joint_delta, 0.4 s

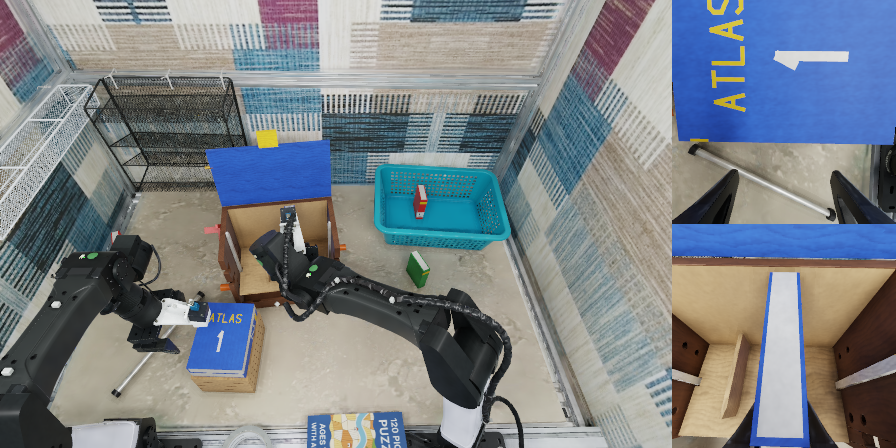R joints 53 104 82 -21 36 29, 372 22 188, 82 11 -56, 12 -99 -1, 24. L joints 0 74 63 -78 19 93, 204 250 140, -1 -31 -95, -100 6 0, 69. Camera -115 -61 876, 63 -1 -78, -2 -100 0

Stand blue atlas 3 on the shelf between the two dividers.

R499501490505499502476 L500500500500500500501
